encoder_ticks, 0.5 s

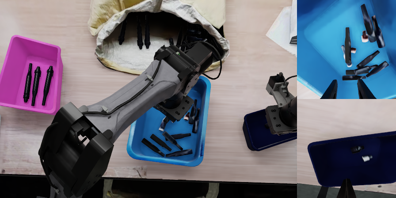R joints -8 102 77 -65 1 -26, 319 -276 86, -1 0 -100, 30 -95 0, 0. L joints -34 114 96 -72 1 -5, 310 19 101, -1 0 -100, -50 -87 0, 35. Camera 54 29 812, 37 6 -93, 16 -99 0
1953,3207,2925,1310,2056,1753,0,1657,3341,3138,1224,2059,1995,35

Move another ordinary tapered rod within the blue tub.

1953,3207,2925,1310,2056,1753,0,1653,3358,3064,1315,2058,1977,28
